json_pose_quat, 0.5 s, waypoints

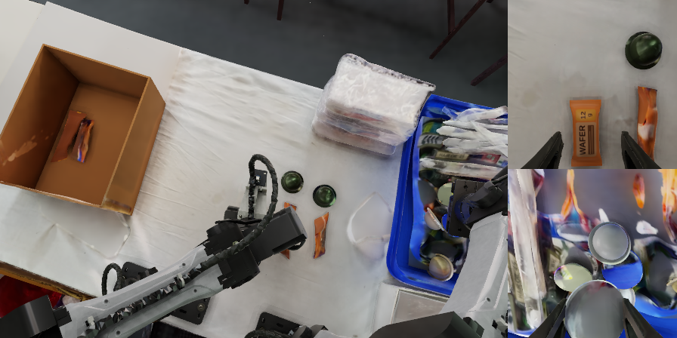R 355 -362 105, 22 -29 -93, -97 -17 -18, 51. L 211 25 68, 41 6 -91, 16 -99 1, 56. Camera 150 3 775, 21 7 -97, 33 -95 0
{"right": {"position": [0.355, -0.362, 0.105], "rotation": [0.035, 0.742, -0.645, 0.181], "gripper": 0.051}, "left": {"position": [0.211, 0.025, 0.068], "rotation": [0.012, -0.975, -0.080, -0.209], "gripper": 0.056}}

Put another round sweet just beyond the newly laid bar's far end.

{"right": {"position": [0.355, -0.361, 0.116], "rotation": [0.032, 0.741, -0.645, 0.187], "gripper": 0.046}, "left": {"position": [0.208, 0.029, 0.070], "rotation": [0.019, -0.974, -0.083, -0.212]}}
